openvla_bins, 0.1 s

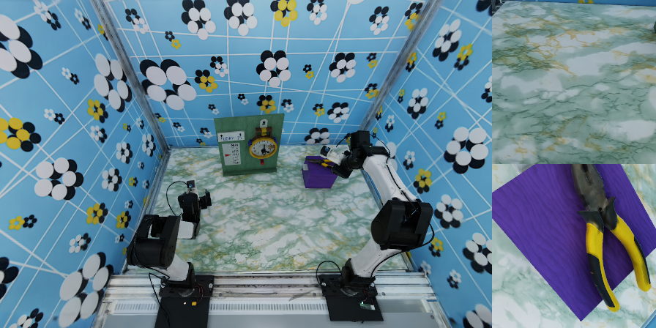R 403 18 890, -5 20 98, 59 -79 19, 43. L -238 139 952, -15 -45 88, 99 -12 11, 93. Camera 893, -2 -64 -77

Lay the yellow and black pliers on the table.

128 123 133 122 127 118 97 128 128 128 128 128 128 255
